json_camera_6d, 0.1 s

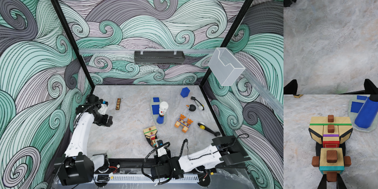R 101 345 757, -28 -28 92, 95 -24 22, 12. L -250 183 766, 4 45 89, 99 13 -11, 98. Camera 869, 0 -66 -75
{"right": {"position": [0.101, 0.345, 0.757], "rotation": [-0.160, -0.928, -0.336, 0.945, -0.242, 0.219], "gripper": 0.012}, "left": {"position": [-0.250, 0.183, 0.766], "rotation": [0.164, -0.884, 0.437, 0.986, 0.128, -0.111], "gripper": 0.098}}

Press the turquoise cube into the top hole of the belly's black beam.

{"right": {"position": [0.101, 0.350, 0.763], "rotation": [-0.152, -0.929, -0.336, 0.945, -0.237, 0.225], "gripper": 0.000}, "left": {"position": [-0.250, 0.183, 0.766], "rotation": [0.164, -0.884, 0.437, 0.985, 0.128, -0.111], "gripper": 0.098}}
